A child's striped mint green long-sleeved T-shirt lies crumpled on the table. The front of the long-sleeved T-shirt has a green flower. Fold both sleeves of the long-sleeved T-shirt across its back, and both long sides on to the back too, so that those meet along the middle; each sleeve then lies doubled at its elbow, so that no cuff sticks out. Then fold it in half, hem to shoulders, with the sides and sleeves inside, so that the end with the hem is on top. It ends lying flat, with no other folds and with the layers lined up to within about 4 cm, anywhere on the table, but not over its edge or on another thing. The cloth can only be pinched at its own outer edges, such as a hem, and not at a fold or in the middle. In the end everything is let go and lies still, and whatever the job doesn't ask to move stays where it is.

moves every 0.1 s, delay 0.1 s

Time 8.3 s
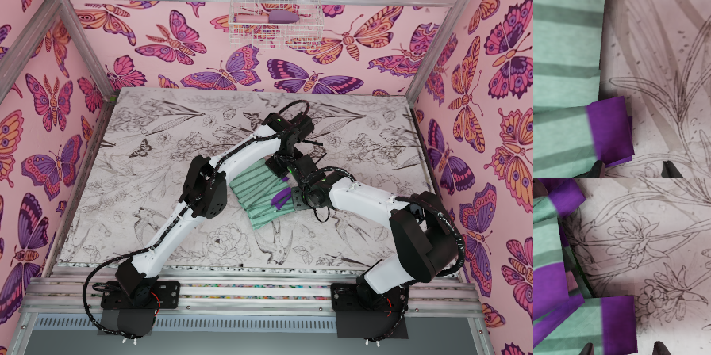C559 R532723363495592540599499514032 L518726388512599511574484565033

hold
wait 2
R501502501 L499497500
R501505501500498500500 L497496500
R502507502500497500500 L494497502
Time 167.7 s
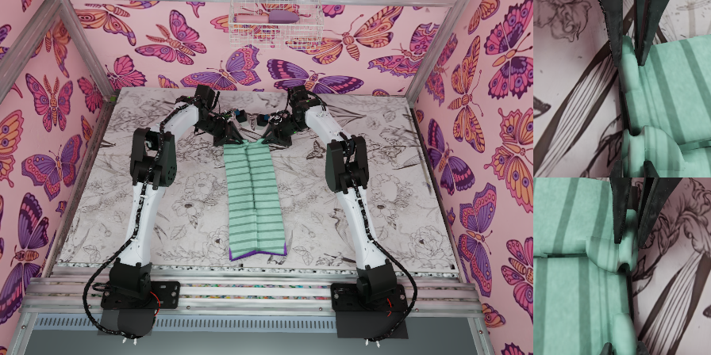C559 R500730423426567502490486599012 L482729422574567502503499400011

R500499502501500500489
R500499502501500500489
R499499502
hold
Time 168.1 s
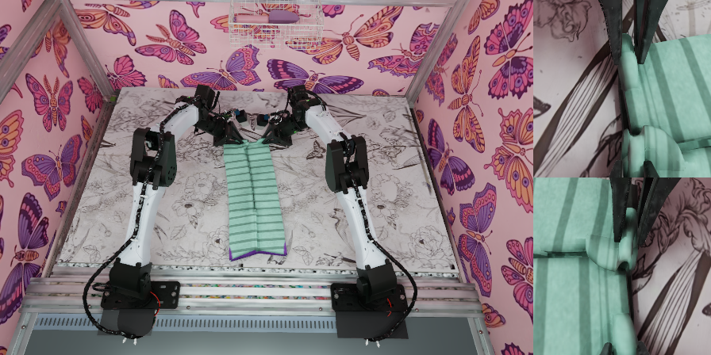C559 R500729423426567502490486598012 L482729422574567502503499400011

hold
hold
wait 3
R498481509507500501490 L500480510507500501490
R497461519515500502490 L499460520513500502490
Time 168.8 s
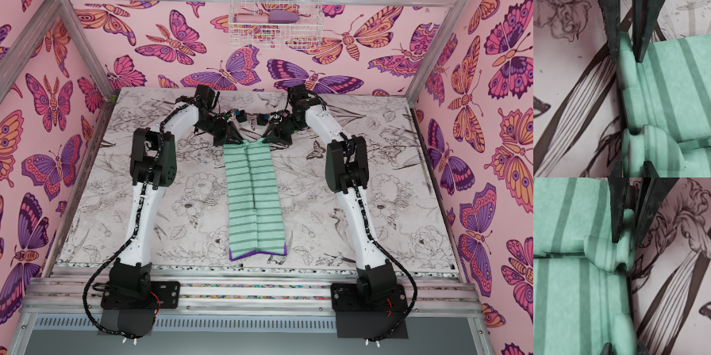C559 R500729423426567502490485598012 L482729422574567502503499400011

R496443526522500503490 L498441528520500503490
R496429530527500504490 L498428531525500502490
R498419515525500504490 L499428512526500503490
R500428508520500503490 L500453503518501502490
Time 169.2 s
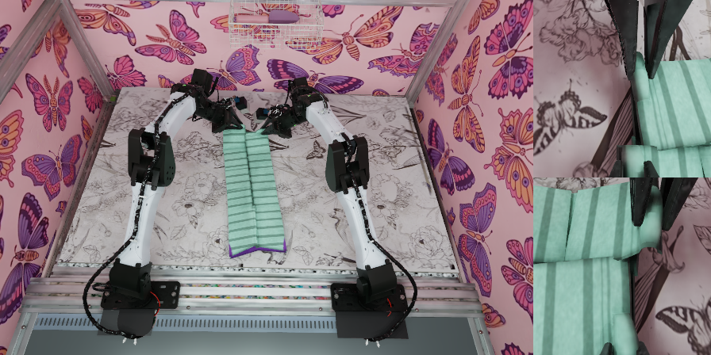C559 R499718429425565513490469595012 L481711429572567516504519402011

R502427496516500502490 L503455492519501502490
R503432483513501502490 L508457485522501502490
R505437469510501501490 L509459471524501503490
R506437457514501502490 L515452465528502503490
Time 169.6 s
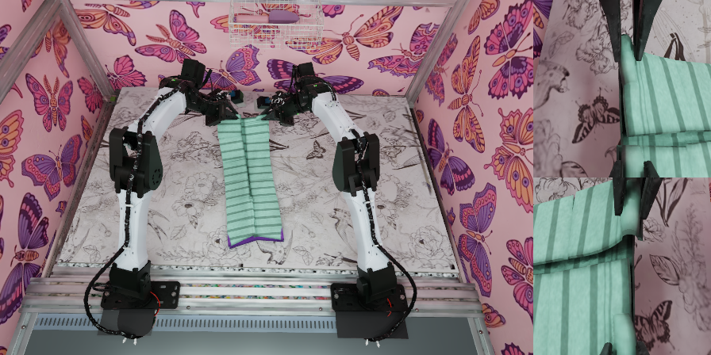C559 R500703426424563518489461591012 L479699423571566525504531405011

R506433456521501504490 L517448465532502502490
R506441458524501505490 L515457469531501502490
R505449465525501505490 L513468474527500501490
R504458472525502505490 L511476479524499501490
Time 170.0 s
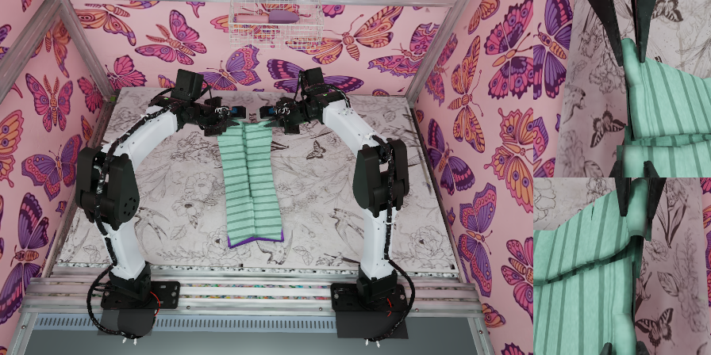C559 R501689408424560524488450586012 L482685405570561538501552415011

R505468471522502504490 L511483478520499501490
R506472468520502504490 L511486473518499501490
R506471467518502504490 L511485472517499501490
R506473465517502504490 L511487470515499500490
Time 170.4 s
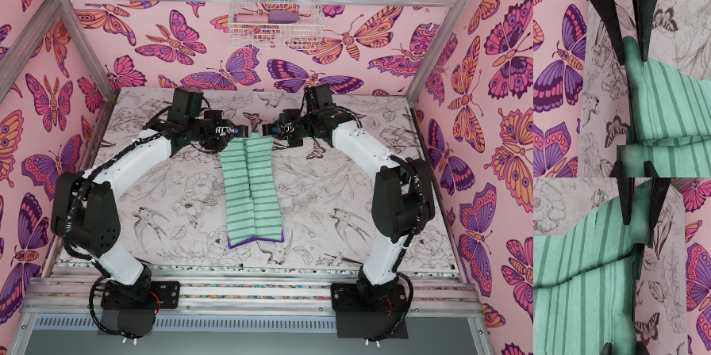C559 R502685396423555532489438578012 L484681393569556547499565424011

R506476464515502504490 L511489470514499500490
R506480463514502504490 L510493470512498499490
R507486463511503504490 L510498469509498499490
R508491463510503503490 L510502469508497498490
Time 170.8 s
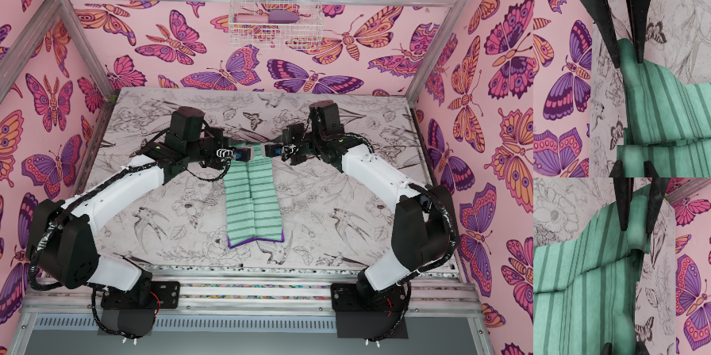C559 R504682380422550537488429570012 L486679377569551551496573432011

R508494463508503503490 L510504470506497498490
R508499464507504503490 L509508470505497498490
R508504465506504503490 L509510471504496497490
R508507466505504503490 L508512471503496497490
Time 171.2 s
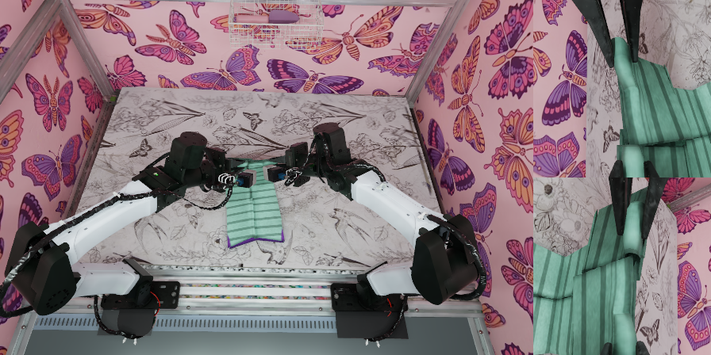C559 R505683368422549539488427567012 L487682365569550552495576435011

R508510468504504503490 L508515473502496497490
R507512469504504504490 L508517474502495496490
R507513472504504504490 L508517477503495496490
R507516475504504504490 L508521479503495496490
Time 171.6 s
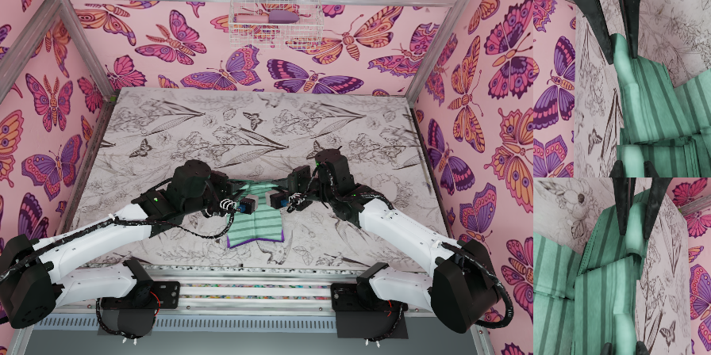C559 R506691353422549538487427567012 L488691351569551551493576435011

R506518478504505504490 L508521482503495495490
R505518481504505504490 L508519485503495494490
R505520484504505505490 L508520487503495494490
R504518490505505505490 L508517491503495493490
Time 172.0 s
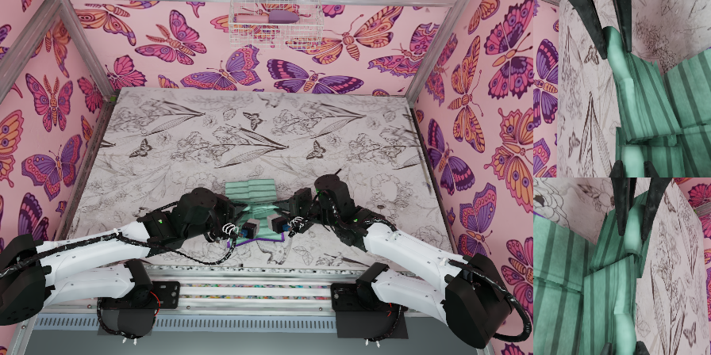C559 R508701343422550538486427567012 L489701342568552551491575435011

R504515493505505506490 L508515493503495493490
R502506497505505506490 L507509498503495493490
R501501500506504506490 L508506500503496493490
R500500502505504506490 L507505502503496493490
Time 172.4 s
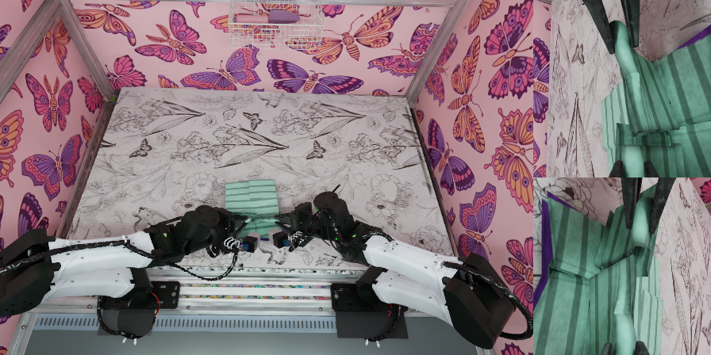C559 R508708340423550539487427567012 L489708339568551553493576436011

R502504501504504505490 L507506501502497494490
R502506501503503505490 L507506500502497495490
R503506500503503504490 L507503500502498495490
R503507500502503503490 L507504500501498495490
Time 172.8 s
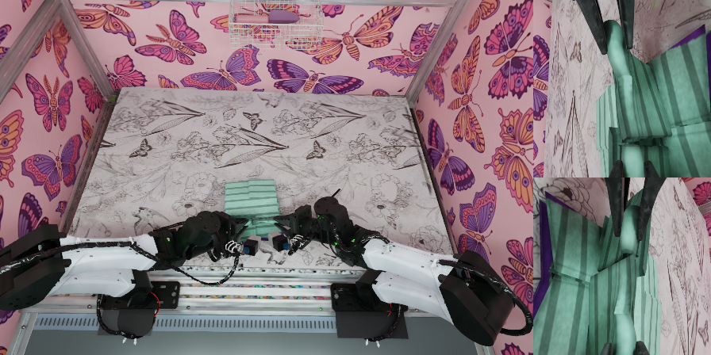C559 R508710339422547541489425565012 L489711338568550554494577436011

R504508499501503502490 L505505500501498495490
R504510498501503502490 L505506500501498496490
R505509498500503502490 L505504499501498496490
R505508498500503501490 L505500501501498496490
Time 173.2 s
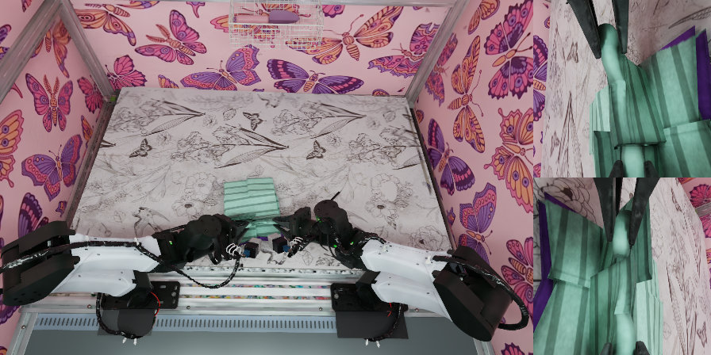C559 R507711339421545542490423563012 L490714337568550554494577436011

R506507499499503501490 L505498501501498495490
R506507499499503500490 L504498502501498496490
R506507499499503500490 L504499501501498496490
R506506499498503500490 L504500501500498497490
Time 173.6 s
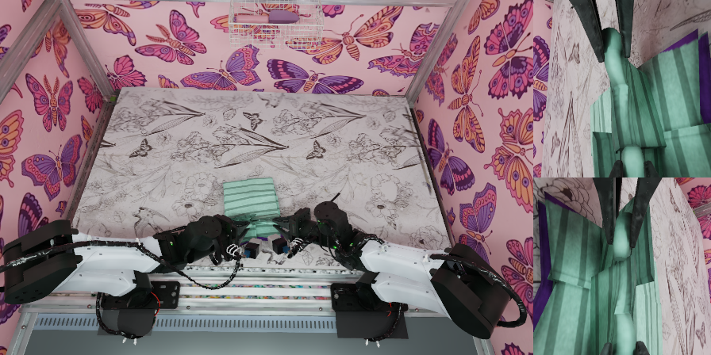C559 R508712339421544542491423563012 L490713338568548555496577437011

R505506499498503500490 L503499501500499497490
R504505499 L502498501
R503504499 L501498501
R502504499
